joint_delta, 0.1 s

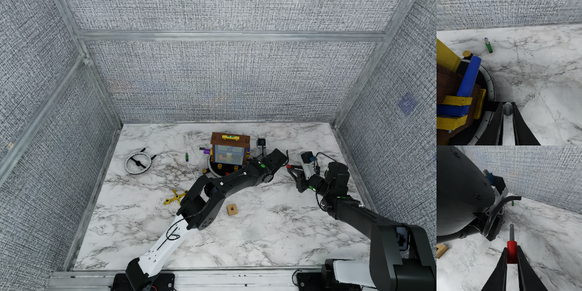R joints -3 78 29 23 -35 -15, 367 -227 140, 77 53 -36, 57 -82 0, 15. L joints -51 147 124 -31 -36 -38, 461 -115 58, 76 0 -65, -1 -100 -1, 15. Camera -119 60 885, 63 0 -78, -1 -100 0

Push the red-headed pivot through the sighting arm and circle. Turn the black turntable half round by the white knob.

R499500500500500499485 L504504505508501503485
